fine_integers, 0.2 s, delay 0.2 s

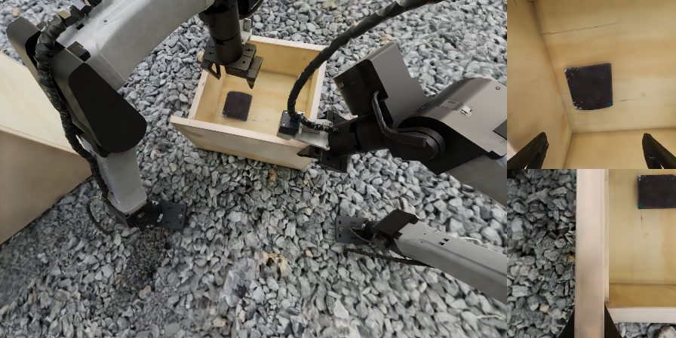R 171 -87 154, 5 50 -87, 99 -13 -2, 15. L 357 85 129, 0 1 -100, -25 -97 -1, 89. Camera 41 -7 557, 19 6 -98, 8 -100 -5
17103,-8732,15394,-20641,-17944,-5345,1494,35661,8481,12914,-31110,3941,72,8875

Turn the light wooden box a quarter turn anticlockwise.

18012,-11336,15267,-17570,-20450,-4653,0,37687,7942,17199,-31527,8089,-2976,8792
